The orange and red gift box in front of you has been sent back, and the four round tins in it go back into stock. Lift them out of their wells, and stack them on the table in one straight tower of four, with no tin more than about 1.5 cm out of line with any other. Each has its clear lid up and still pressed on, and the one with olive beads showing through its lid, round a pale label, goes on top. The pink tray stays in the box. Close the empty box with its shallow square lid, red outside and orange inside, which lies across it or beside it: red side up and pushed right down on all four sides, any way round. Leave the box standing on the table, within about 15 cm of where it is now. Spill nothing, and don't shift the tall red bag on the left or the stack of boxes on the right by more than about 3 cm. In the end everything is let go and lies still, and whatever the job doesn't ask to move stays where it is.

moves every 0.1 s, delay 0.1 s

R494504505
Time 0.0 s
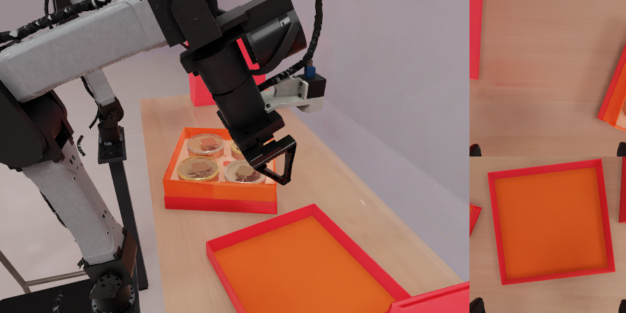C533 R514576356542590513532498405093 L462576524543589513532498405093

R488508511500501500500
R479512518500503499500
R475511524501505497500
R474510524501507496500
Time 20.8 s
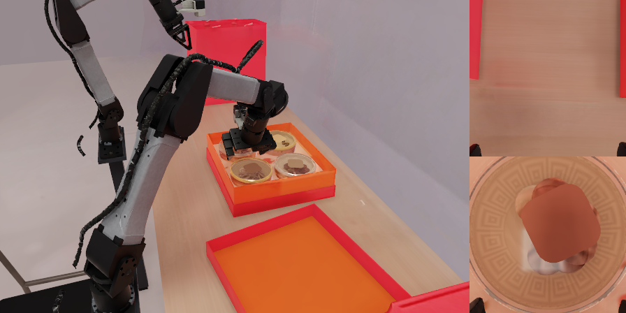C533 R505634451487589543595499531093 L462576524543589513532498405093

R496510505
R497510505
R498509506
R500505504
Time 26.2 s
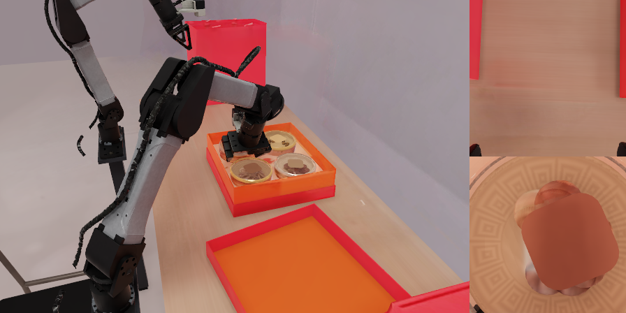C533 R504638453486589543596501529083 L462576524543589513532498405093

R500499494
R500499494
R500499494
R500499494
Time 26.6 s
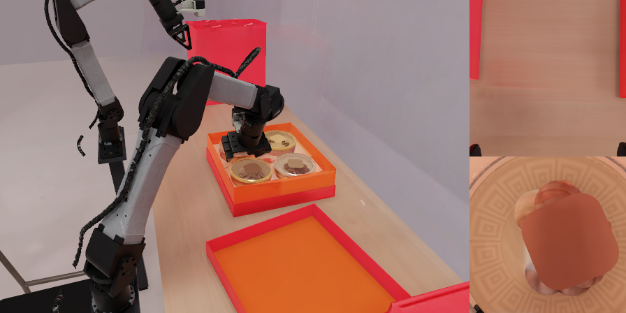C533 R504638453486589544596501529083 L462576524543589513532498405093

R500499494
R500499494
R500499495
R500499497
R499499498
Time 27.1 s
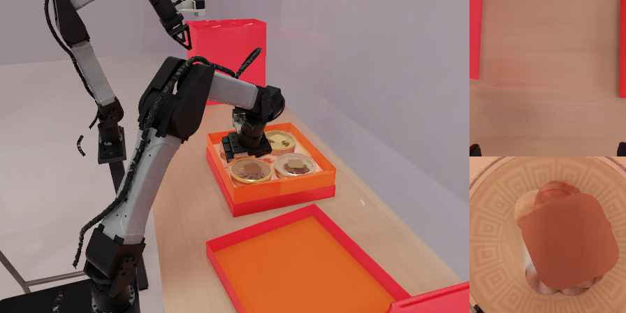C533 R504638452486589543596501529083 L462576524543589513532498405093

R499499498
hold
hold
hold
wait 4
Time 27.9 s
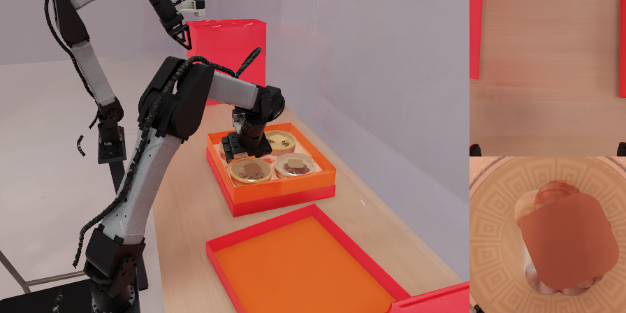C533 R504638452486590542596501529083 L462576524543589513532498405093

hold
R500498500
R501496499
R501488498
R502480497
R502462498
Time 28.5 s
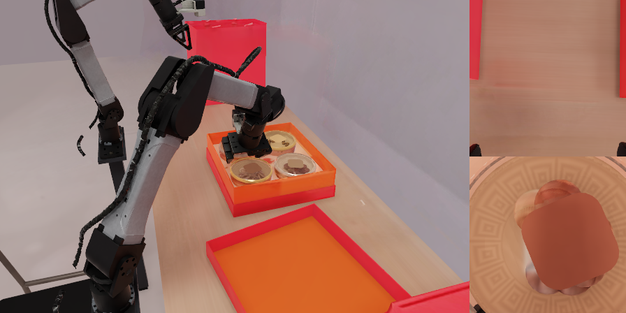C533 R504637450486590541596502529083 L462576524543589513532498405093

R503445499
R498433498
R491430497503499499490
R477448491
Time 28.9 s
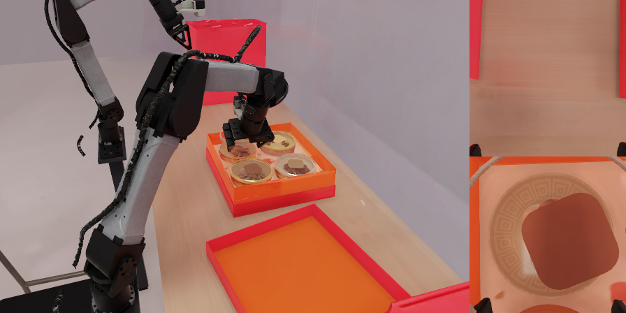C533 R504619449487590542596500528083 L462576524543589513532498405093

R466468487
R465484487
R461494490
R462497493502501500490
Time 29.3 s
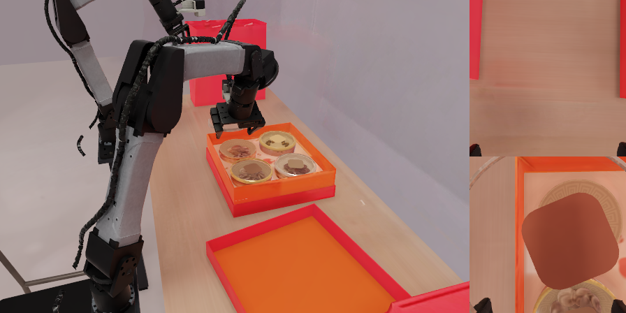C533 R492613441485591539595503530083 L462576524543589513532498405093

R461498492503502500490
R475494501505502498490
R477492504506502498490
R475495503506503498490
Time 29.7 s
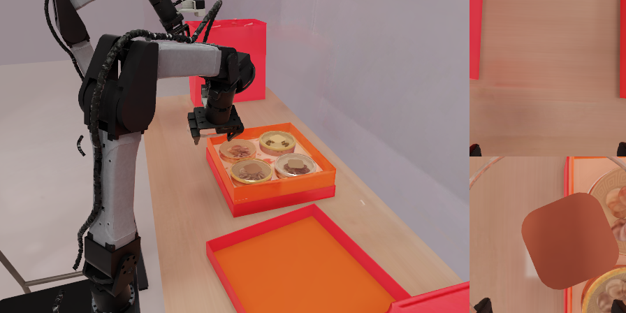C533 R482613435486591539596503529083 L462576524543589513532498405093

R466499497504502499490
R464504496505502499490
R467509498506502498490
R474513501506503498490
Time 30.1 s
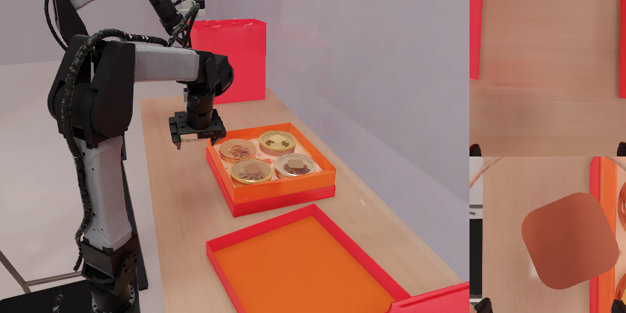C533 R469617428486592537596503529083 L462576524543589513532498405093

R480520506506503499490
R484525510507503498490
R486528511507503498490
R491517514507502498490
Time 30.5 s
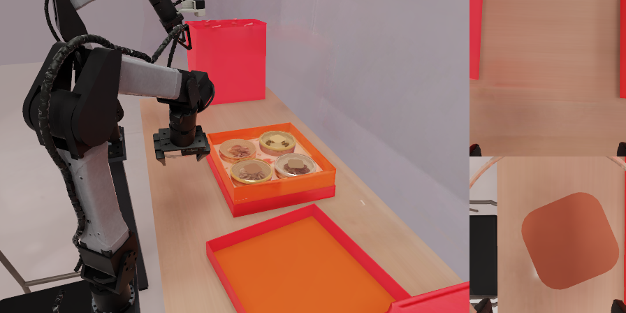C533 R463626424486592536596504528083 L462576524543589513532498405093

R496511518508502498490
R499509520509502498490
R497513516508501499490
R496512515507501499490
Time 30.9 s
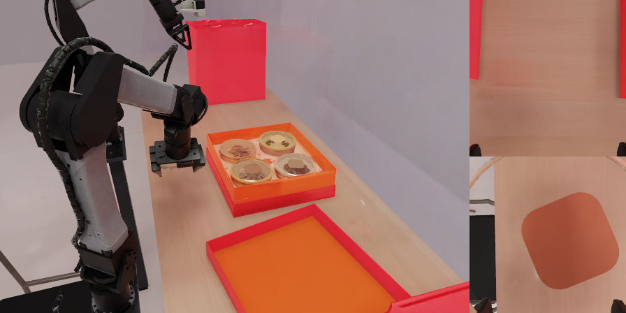C533 R461633424487592537596503527083 L462576524543589513532498405093

R497508516507501499490
R497505517506500499490
R498502516506500499490
R499504515505500500490
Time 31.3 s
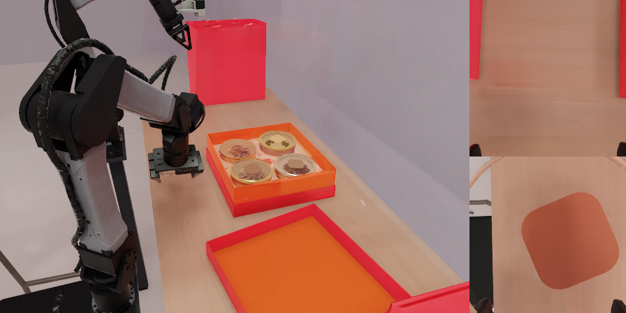C533 R461635424488591539596501526083 L462576524543589513532498405093

R498507514504500500490
R498509513504500500490
R498510513504500500490
R498509512503500500490
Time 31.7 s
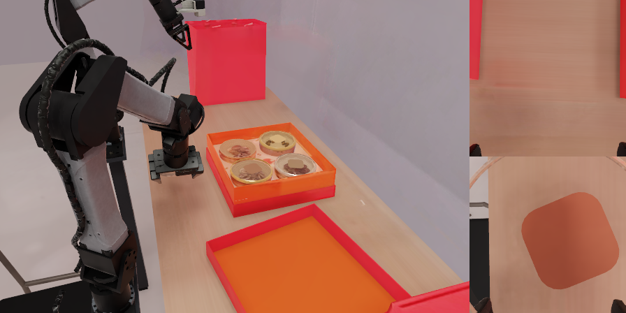C533 R461636424489591540596501526083 L462576524543589513532498405093

R498506513503500500490
R498503513503500500490
R498503513503500501490
R498503512
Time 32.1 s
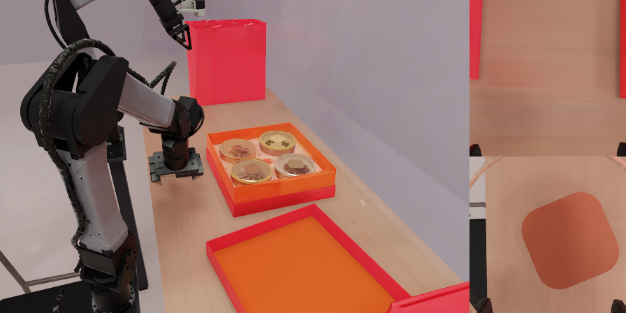C533 R461637425489591540597500526083 L462576524543589513532498405093

R498503512
R498503512
R498503512
R498503512
R497501510
R497498508
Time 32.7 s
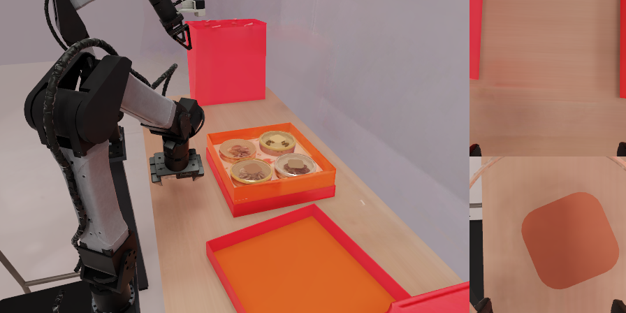C533 R461639426489591541597500526083 L462576524543589513532498405093

R498497506
R499497505
R498498504
R498498503
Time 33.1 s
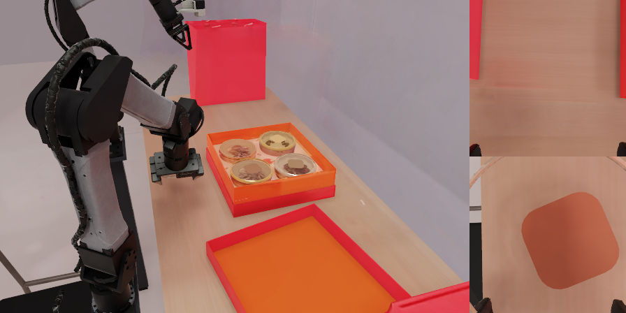C533 R460638427489590542597500526083 L462576524543589513532498405093

R498498503
R498498503
R498498503
R498498503
R498498503
R498498503
R498498503
R499498503
R499498503
R500498502
R500497502
R500501502
R499505502
R499508502
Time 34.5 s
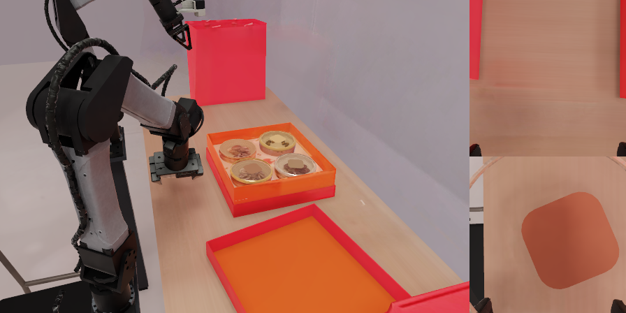C533 R460638428488590542597500526083 L462576524543589513532498405093

R498511500
R498513498
R498512498
R498509498
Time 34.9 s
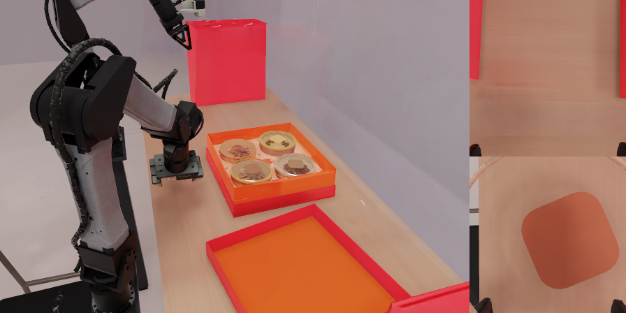C533 R460642428488590543597500526083 L462576524543589513532498405093

R499508498
R499508498
R499508498
R499506497
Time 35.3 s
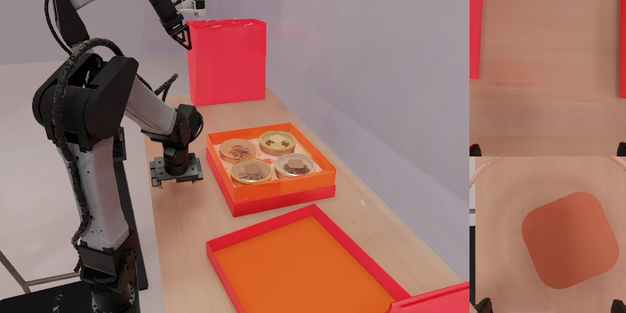C533 R460643428488590543597500526083 L462576524543589513532498405093

R499504497
R499503497
R499503497
R499503497
R499503497
R499504496
R499503496
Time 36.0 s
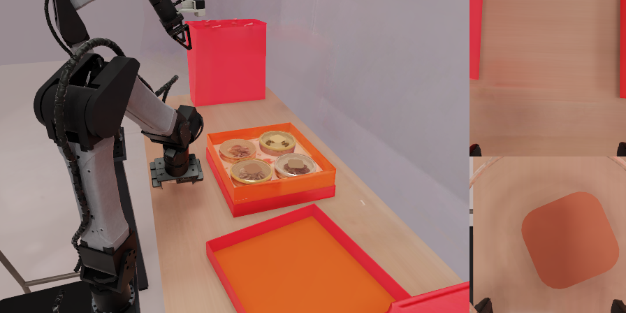C533 R460644428488590543597500526083 L462576524543589513532498405093

R499503497
hold
hold
hold
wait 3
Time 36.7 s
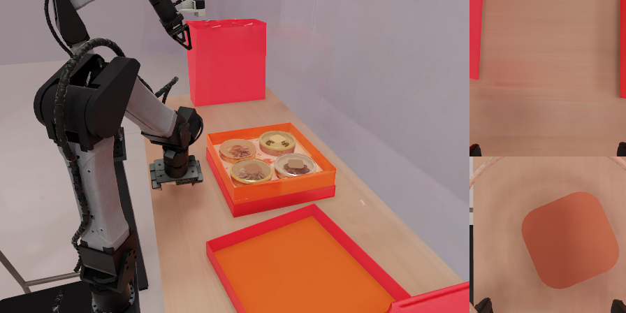C533 R460644428488590543597500526083 L462576524543589513532498405093

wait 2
R500493500
R501486500
R502469501
R504451503
R513439510
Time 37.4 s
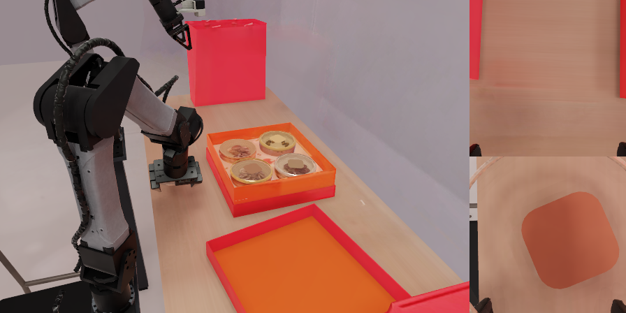C533 R460637428488590542597501526083 L462576524543589513532498405093

R519440511
R527457510498499500490
R533473508495499500490
R532486507494498500490
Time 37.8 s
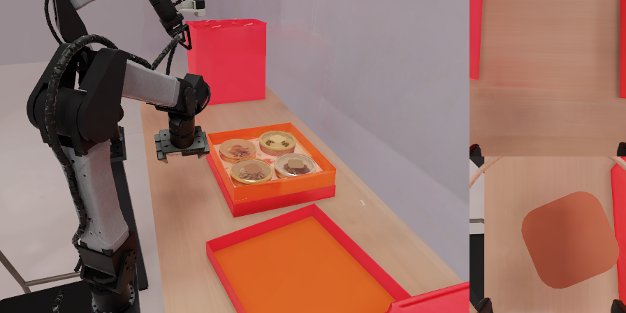C533 R467623435489589545597499525082 L462576524543589513532498405093

R533491508494497501490
R534489511495496501490
R536486514497497500490
R536488514497497500490
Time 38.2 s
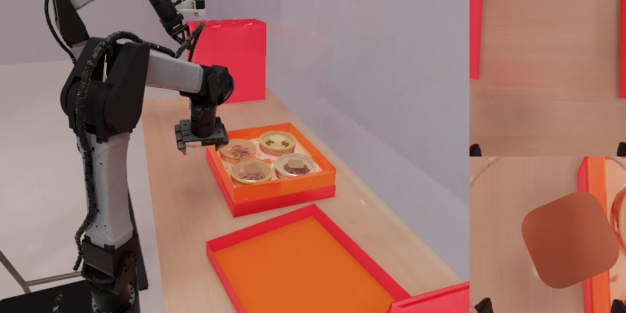C533 R480621441489591541597500525082 L462576524543589513532498405093

R536491513497496500490
R536493513497496500490
R537497513496497501490
R536498512496497501490
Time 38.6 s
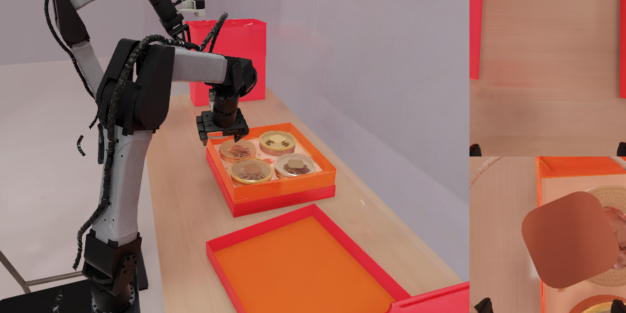C533 R493620449489591539596500526082 L462576524543589513532498405093

R533499511496497501490
R527506506496497501490
R520511502496497502490
R513511499497498502490
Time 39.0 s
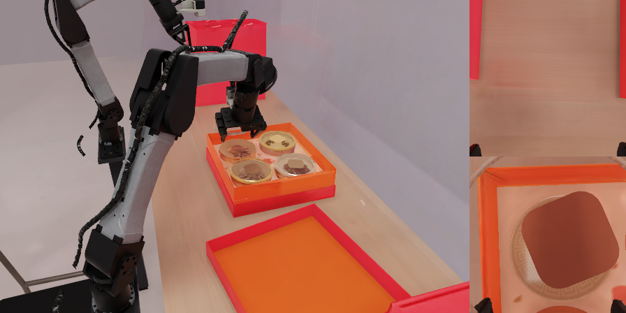C533 R502623453488592537596501527082 L462576524543589513532498405093

R508512497498498501490
R505510496
R504510497
R504512496
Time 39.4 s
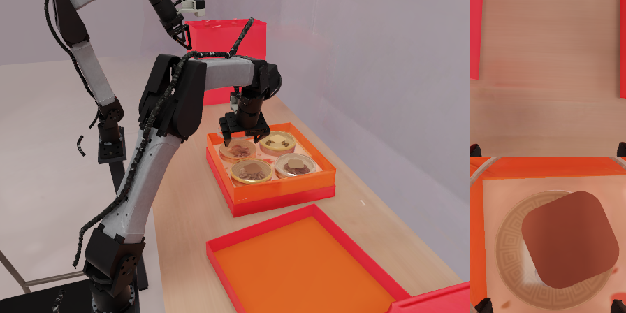C533 R502627453488593536596502528082 L462576524543589513532498405093

R504511497
R505508498
R505507498
R505508497
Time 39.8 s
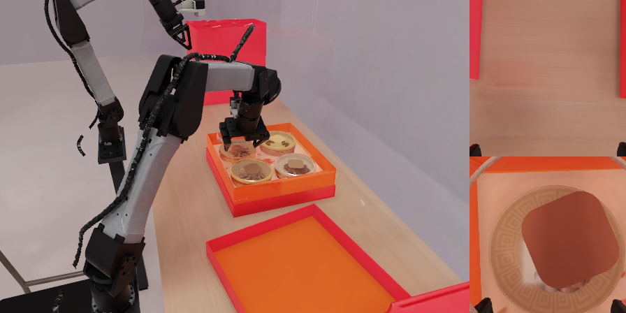C533 R502629454488592536596501528082 L462576524543589513532498405093

R504511496
R504508496
R504505497
R504503497
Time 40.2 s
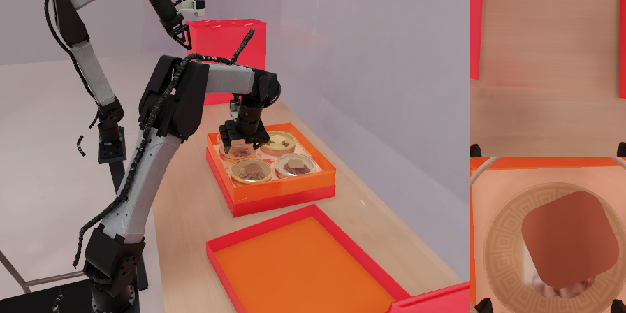C533 R502631454488592536596501528082 L462576524543589513532498405093

R504503496
R503503495
R503503495
R503503495
R503503495
R503503495
R503503495
R503502495
R503502496
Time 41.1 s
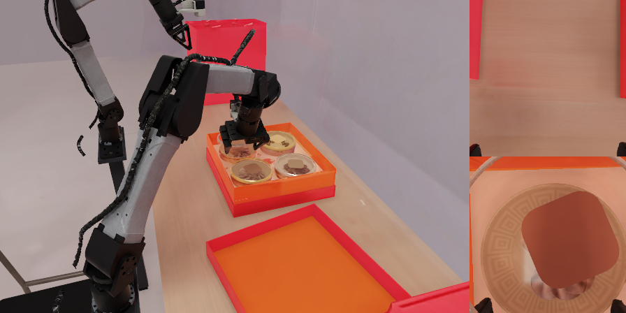C533 R503631454488592536596501529082 L462576524543589513532498405093

R503502496
R503502496
R503502496
R503502495
R503502496
R502502496
R501502497
R500502497
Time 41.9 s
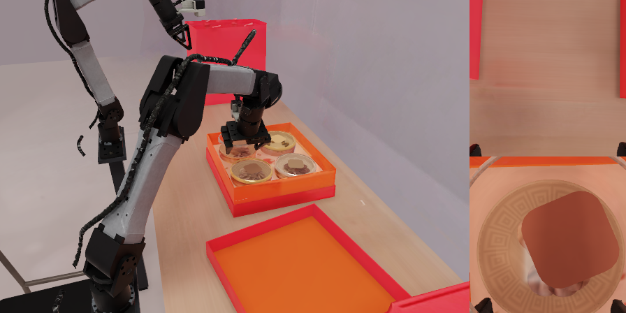C533 R503631453488592536596501529082 L462576524543589513532498405093

R500502497
R500502498
R500502498
R500502497
R500502497
R500502496
R501502494
R501503491
R502503489
R501502490
R500501491
